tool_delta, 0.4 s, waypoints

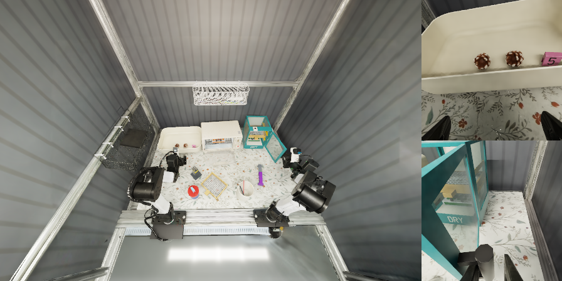R 510 737 467, -13 26 96, 99 2 13, 26. L -264 808 510, -12 43 89, 99 11 8, 93. Camera 882, -1 77 63, 100 1 0

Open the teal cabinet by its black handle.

R495492462502500498518 L500500500
